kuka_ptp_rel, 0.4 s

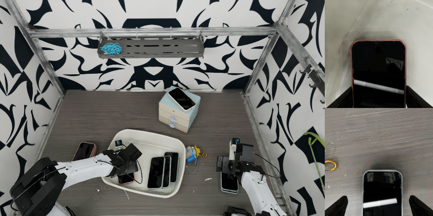R joints -11 63 28 -26 -2 -2, 251 -350 60, 48 -7 -88, -14 -99 0, 89. L joints -46 94 49 -32 -19 -57, 253 129 29, 36 8 -93, 24 -97 1, 74. Camera -95 -42 910, 62 -1 -78, -1 -100 0

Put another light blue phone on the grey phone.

R: PTP_REL {A1 24.36, A2 -0.94, A3 9.85, A4 -13.57, A5 14.95, A6 19.32}
R: GRIP(90.6)
L: PTP_REL {A1 2.40, A2 -6.62, A3 10.07, A4 -14.49, A5 1.67, A6 7.40}
L: GRIP(32.9)
